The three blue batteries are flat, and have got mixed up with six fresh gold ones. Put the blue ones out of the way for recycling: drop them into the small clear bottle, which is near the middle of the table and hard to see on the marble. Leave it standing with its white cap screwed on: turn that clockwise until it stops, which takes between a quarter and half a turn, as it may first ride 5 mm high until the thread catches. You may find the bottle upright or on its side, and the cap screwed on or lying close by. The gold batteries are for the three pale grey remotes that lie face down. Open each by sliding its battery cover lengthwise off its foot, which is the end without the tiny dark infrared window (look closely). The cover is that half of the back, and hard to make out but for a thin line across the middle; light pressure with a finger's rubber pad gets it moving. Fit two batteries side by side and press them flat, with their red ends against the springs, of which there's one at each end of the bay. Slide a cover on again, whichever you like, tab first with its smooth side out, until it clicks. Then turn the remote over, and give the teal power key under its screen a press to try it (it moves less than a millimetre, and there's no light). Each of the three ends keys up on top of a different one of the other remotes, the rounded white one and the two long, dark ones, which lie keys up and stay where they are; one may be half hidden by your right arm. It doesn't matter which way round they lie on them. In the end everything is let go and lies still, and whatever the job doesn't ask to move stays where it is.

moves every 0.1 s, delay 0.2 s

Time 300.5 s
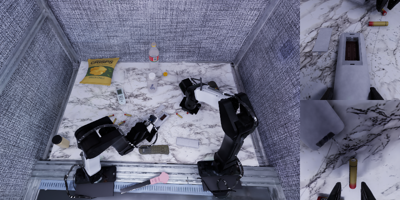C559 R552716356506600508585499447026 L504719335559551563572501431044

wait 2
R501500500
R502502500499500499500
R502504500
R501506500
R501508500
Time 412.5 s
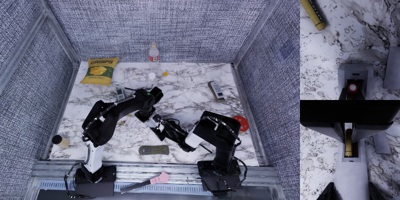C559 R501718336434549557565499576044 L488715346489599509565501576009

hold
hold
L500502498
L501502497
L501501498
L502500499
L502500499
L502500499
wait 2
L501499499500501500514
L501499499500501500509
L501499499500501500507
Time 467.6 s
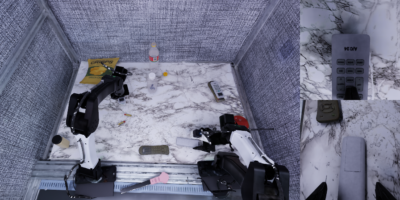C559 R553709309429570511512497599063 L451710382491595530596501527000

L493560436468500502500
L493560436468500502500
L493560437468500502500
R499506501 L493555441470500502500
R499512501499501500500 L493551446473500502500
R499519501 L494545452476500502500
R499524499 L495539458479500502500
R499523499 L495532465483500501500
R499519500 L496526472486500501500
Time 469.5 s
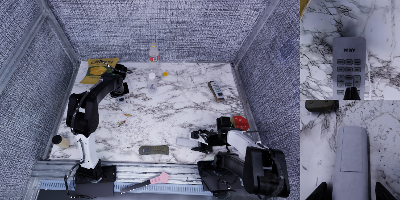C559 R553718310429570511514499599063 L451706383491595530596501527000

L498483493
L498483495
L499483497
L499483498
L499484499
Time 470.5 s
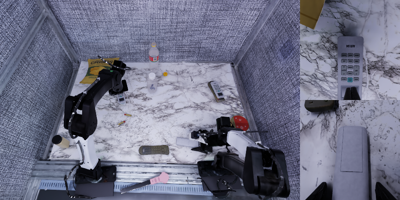C559 R553718310430570511514499599063 L451699381491595530596501527000

L500503500
L500503500
L500503500
L501503500
L500503500
L500503500
L500502500
L501502500
L501502500
L500502500
L500502500
L500502500
L500502500
R500500500500500500460 L500502500
R500500500500500500460 L500502500
R500500500500500500476 L500502500
R500500500500500500477 L500502500
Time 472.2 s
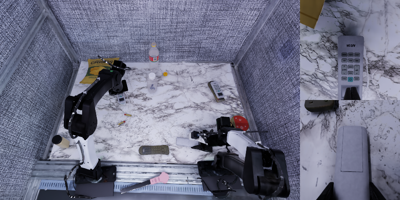C559 R553718310430570511514499599044 L451699381491595530596501527000

R500500500500500500477 L500502500
L500502500
L500502500
hold
hold
L500502500
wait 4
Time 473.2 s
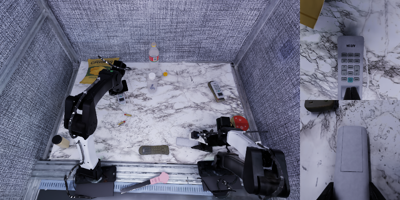C559 R553718310430570511514499599044 L451700381491595530596501527000

R500490500
R500481499
R487469507500504500490
R474460515499508501490
R458470526497516502490
R450483538494526502490
R444493550495532502490
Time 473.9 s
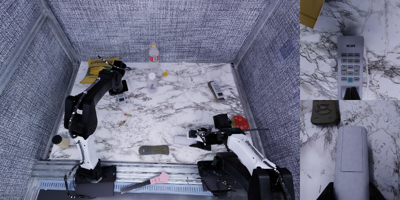C559 R547710311430570513511493599044 L451700381491595530596501527000

R441494561498537503490
R438489569503539505490
R432479576509539508490
R435475573512535511490
R442479566512531511490
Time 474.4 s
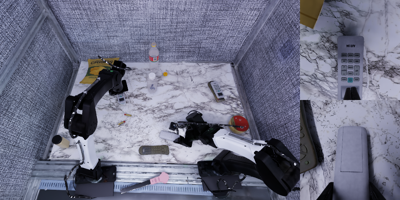C559 R528715319441579518534504594044 L451700381491595530596501527000

R461491550510523510490
R473499538508517509490
R483503528508511509490
R487506522507508507490
R491503515505505505490
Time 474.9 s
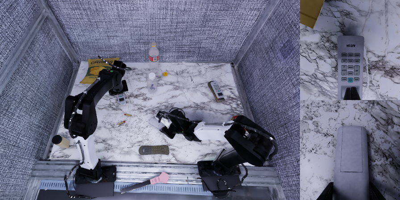C559 R513717334446575537557500582044 L451700381491595530596501527000

R495501510504504504490
R498500507502503502490
R499500506502503502490
R499500506502503501490
R499500506502503501490
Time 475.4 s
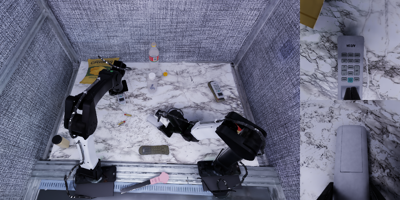C559 R510718337444572542559499581044 L451700381491595530596501527000

R499500505
R500500504
R500500503
hold
hold
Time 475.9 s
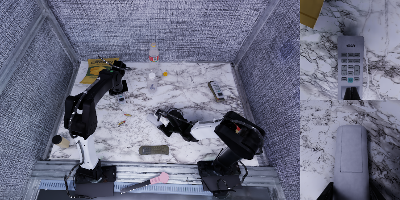C559 R510718338444570544561499579044 L451700381491595530596501527000

hold
hold
R500500500500500500517 L505500496498496499534
R500500500500500500517 L511500492497493498534
R500500500500500500514 L525500482493485495522
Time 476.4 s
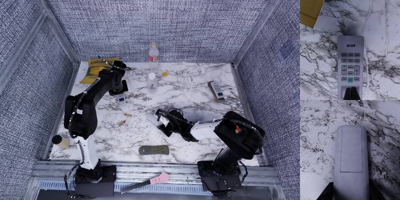C559 R510718338444570544561499579045 L451700381491595530596501527012

L538499473490477492500
R500490500 L549496466488470490500
R500482500501500502500 L553496460485464489500
R503480498506500509500 L550497458484462489500
R503479497512499517500 L546498457483462490500
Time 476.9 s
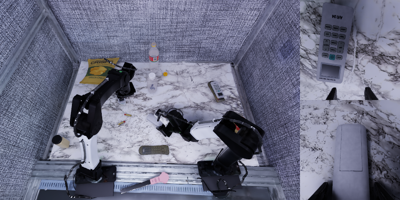C559 R511719338445571544561499579059 L464701374493598520590498544033

R504491496513499520500 L532498463485468492500
R499493500514499521500 L522497471488474494500
R491492507512499518500 L510496481492482497500
R493497506508499512500 L504495489495488499500
R495497503505499507500 L501494494497493500500
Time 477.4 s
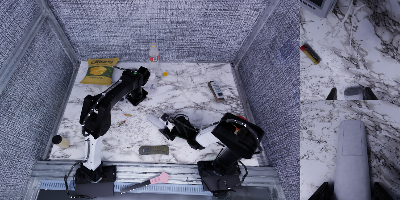C559 R513719335435555552561499579059 L480702362500600503569498573033

R498498501503500504500 L500494495497495500500
R500498500 L499495496497497500500
L499495496497497500500
L499497496
L499498496
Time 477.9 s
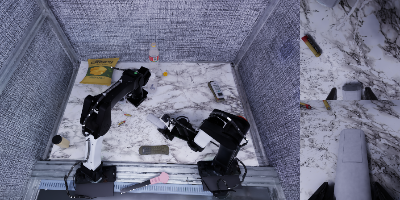C559 R512719336432550554561499579059 L481701361500600501565499576033

L499499497
hold
hold
hold
hold
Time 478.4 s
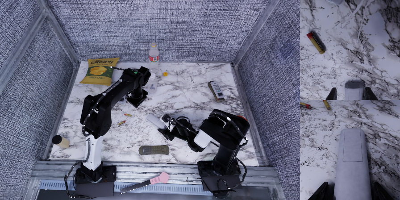C559 R512719336432550554561499579059 L480701360500600499563501577033

hold
hold
hold
R500500500499500500461
R500500500499499500461
R500500500500499500477
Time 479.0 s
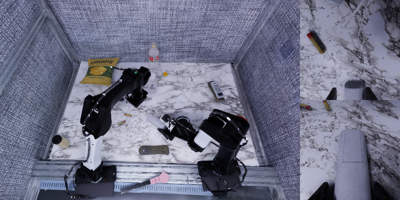C559 R512718336432549554561499579051 L480701360500600499563501577033

R500500500500499500477
R500500500500500499477
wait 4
L506502498
L512504494
L527510484
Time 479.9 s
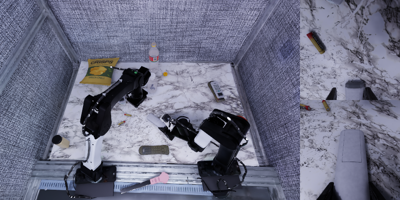C559 R512718336432549554562499579044 L480701360500600499563501577033

L540516475
L547521467499498501500
L547522467499496501500
L533525477499494501500
L519529485499494501500
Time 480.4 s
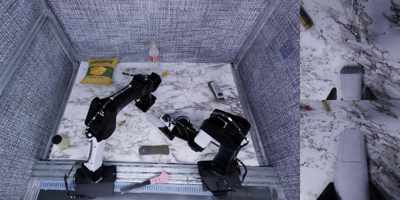C559 R512718336432550554562499579044 L494703352501600500566499575033

L507531491498495501500
L500530496498495501500
L499522498499497501500
L499515498
L498510497
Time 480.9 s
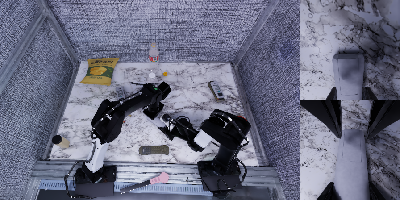C559 R512718336432550554562499579044 L502712347501600501564499577033

L497509497498498502500
L496509496498498502500
L496509495498498502500
L496508496
L497506497
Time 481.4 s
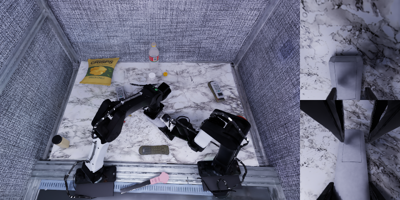C559 R512718336432550554562499579044 L502712347501600501563498578033

L498503499
hold
hold
hold
hold
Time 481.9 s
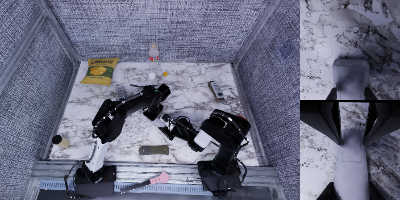C559 R512718336432550554562499579044 L501714346500600499562501578033

L500503500
L500506500
L498511498498500502500
L496515496497500503500
L494518493496500504500
L492522491495500505500
L489526488493500506500
L487530487492500507500
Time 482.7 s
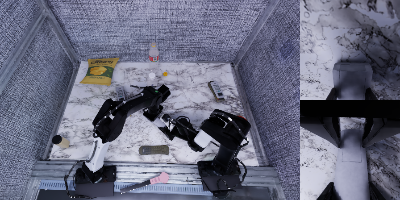C559 R512718336432550554562499579044 L501716346499600499562501578033

L488530487492500507500
L488529486492500507500
L488529486492500507500
L488529486492500507500
L488529486492500507500
L488529486492500507500
L488529487492500507500
L488529487492500507500
L488529487492500507495
L488530486492500507495
L488529486492500507495
L488530486492501507494
L488530487492500507495
L488530487492500507494
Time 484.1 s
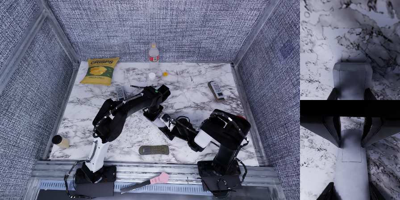C559 R512718336432550554562499579044 L501716346499600499562501579030

L488530487492500507494
L488531486492501507494
L488531486492501507494
L488530486492501507495
L488531486492501507495
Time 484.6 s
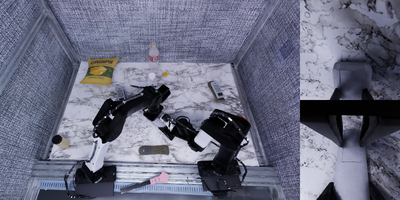C559 R512718336432550554562499579044 L501716346499600499562501579026

L488531486492500507507
L488530487492500507500
L488531487492500507500
L488531487492500507500
L488531486492501507500
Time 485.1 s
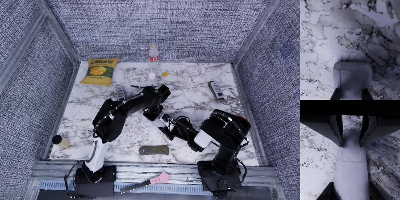C559 R512718336432550554562499579044 L501716346499600499562501579025

L488531486492501507500
L488531486492500507500
L488531487492500507500
R503504498499500499490 L491524490494500505500
R505507496498500498490 L494518493496500504500
R508511493496500496490 L492509501500500504500
R511516491495500494490 L489500509503499504500
R513520489494500493490 L476499516506497509500
R517524486492500491490 L465498522509496514500
R519528485491500490490 L452497529511494518500
R521531483490500489490 L440496536514493523500
R521530483491500489490 L435495539515492525500
R520529483491500489490 L430495541516492527500
R518529484491500489490 L450495527510494519500
R518529485490500489490 L476497510505499512500
R518529485490500489490 L491498501502501507500
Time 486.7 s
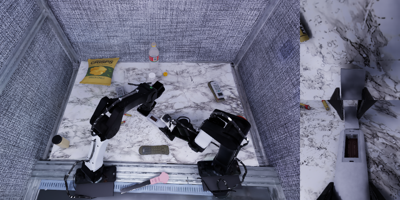C559 R513718336432549554562499578044 L484715358480597511554501584026

R518529485490500489490 L494499499501501505500
R517529485491500489490 L495499498500501504500
R516528486491500490490 L495499498500501503500
R516528486491500490490 L497499498
R516528487491500490490 L498499498
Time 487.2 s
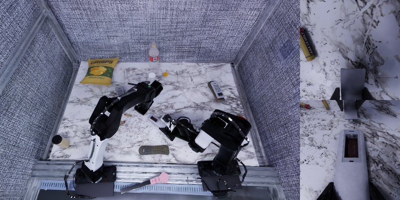C559 R513718336432550554562499578044 L483715359476596514554501584026

R515528487491500490490
R515528487491500490490
R515528487491500490490
R515528487491500490490
R515528487491500490490
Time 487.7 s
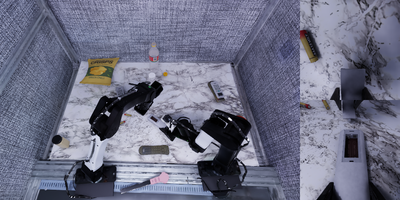C559 R514718336432549554562499578044 L482715358475596513554502584026

R512524489492500491490 L507498503498501497500
R509519492494500493490 L514497505497502495500
R504512496496500495490 L533494512493505487500
R500506499498500498490 L549493517490507480500
R497501502499500500490 L555497513488507479500
R494497505501500501490 L553502504487507480500
R495498504 L539512491488505486500
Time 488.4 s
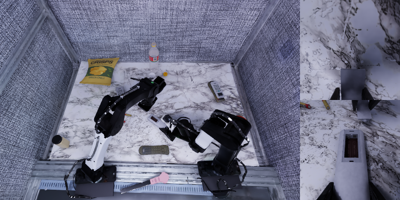C559 R514718336432549554562499579044 L492713363485598510558500582026

R495499503 L529517484491504491500
R496499504 L519517486494502494500
R496499504 L513516492497501496500
R496499504 L509513499498500496500
R496499503 L508509502499499496500
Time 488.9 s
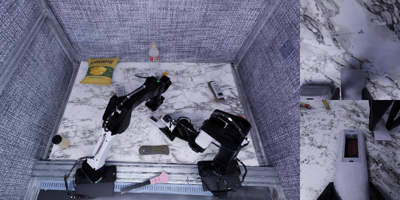C559 R513718336432549554562499579044 L503717361496600501563502578026

R496499503 L507506503500499496500
R498499502 L507504503500499496500
R499499501 L506504503500499496500
L506503502500499496500
L505503502499499497500
